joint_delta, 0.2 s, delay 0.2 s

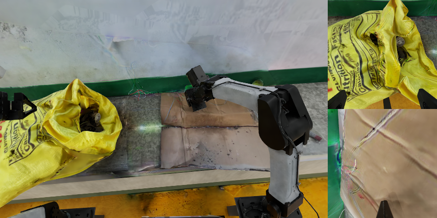R joints 25 125 92 -34 0 97, 452 -145 33, 34 17 -92, -88 -27 -38, 0. L joints 13 77 99 -84 7 10, 273 401 317, 48 -1 -88, 0 -100 1, 95. Camera 4 -2 692, 54 -2 -84, -6 -100 -2

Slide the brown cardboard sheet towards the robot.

R505536530543521523501
